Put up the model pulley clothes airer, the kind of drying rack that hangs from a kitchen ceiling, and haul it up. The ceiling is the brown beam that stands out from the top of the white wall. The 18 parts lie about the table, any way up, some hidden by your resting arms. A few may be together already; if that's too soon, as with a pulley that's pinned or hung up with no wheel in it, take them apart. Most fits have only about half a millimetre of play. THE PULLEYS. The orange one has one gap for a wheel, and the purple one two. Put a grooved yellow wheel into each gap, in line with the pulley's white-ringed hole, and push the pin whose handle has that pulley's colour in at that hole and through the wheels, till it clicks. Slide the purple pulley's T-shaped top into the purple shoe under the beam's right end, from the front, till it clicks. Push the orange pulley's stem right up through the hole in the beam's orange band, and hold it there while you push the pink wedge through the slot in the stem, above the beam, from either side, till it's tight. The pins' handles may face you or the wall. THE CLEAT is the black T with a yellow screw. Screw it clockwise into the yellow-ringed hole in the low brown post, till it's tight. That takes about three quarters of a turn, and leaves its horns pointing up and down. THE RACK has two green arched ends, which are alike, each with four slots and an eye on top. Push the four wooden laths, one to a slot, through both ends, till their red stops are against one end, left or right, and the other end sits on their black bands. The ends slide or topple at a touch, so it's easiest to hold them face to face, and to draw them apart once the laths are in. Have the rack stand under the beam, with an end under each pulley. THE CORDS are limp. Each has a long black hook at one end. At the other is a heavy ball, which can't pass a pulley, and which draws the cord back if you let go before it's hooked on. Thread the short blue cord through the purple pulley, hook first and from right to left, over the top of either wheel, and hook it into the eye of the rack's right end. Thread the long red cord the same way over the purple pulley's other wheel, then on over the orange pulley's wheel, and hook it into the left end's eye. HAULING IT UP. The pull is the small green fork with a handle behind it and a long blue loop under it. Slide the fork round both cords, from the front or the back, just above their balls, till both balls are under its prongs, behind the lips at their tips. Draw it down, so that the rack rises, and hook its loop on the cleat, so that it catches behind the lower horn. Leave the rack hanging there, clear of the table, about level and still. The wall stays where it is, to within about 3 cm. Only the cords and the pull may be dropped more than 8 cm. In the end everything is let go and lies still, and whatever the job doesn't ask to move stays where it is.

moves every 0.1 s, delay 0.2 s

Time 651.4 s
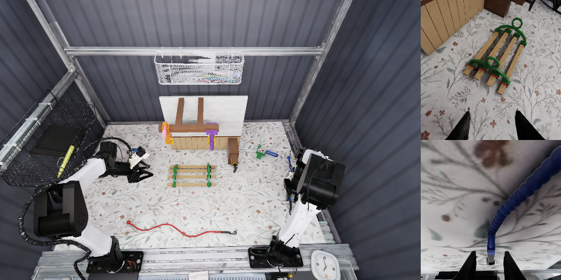C551 R594723336492593465598501478029 L435697362575561527546483413047

R501502502
hold
hold
hold
hold
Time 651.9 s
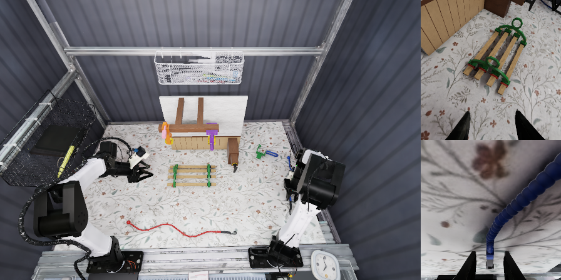C551 R595724337492594467598500478029 L435697362575561527546483413047

hold
R499500500500500500472
R499500500500500500472
R499500500500500500490
R499500500500500500493
R500500500500500500493
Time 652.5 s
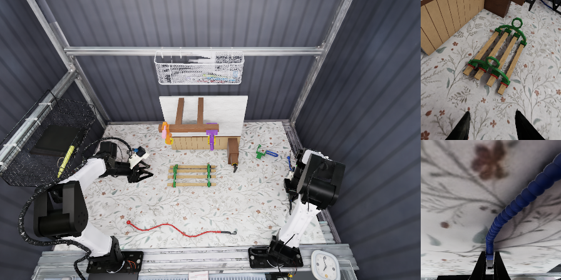C551 R595724337492594467598500478008 L435697362575561527546483413047

R500500500500500500493
R500486500 L505497498500497497489
R500473500 L511495497499494494489
R499457500 L517491494498491489494
R500442503 L521489493497488486500
R496435507505501495493 L524486494497486483500
